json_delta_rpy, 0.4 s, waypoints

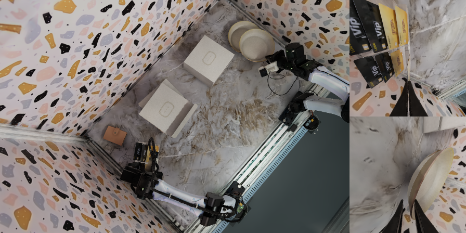R 276 -408 78, 61 -20 -77, 75 -19 64, 22. L 383 437 138, 2 2 -100, -88 -47 -2, 0. Camera 367 282 1164, 10 -13 -99, -79 -62 0

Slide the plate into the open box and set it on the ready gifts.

{"right": {"position": {"x": 0.0, "y": 0.0, "z": 0.1}, "grip": 0.25}, "left": {"position": {"x": 3.0, "y": 0.1, "z": 4.3}, "rotation": {"roll": 0.2, "pitch": -0.7, "yaw": 0.2}}}
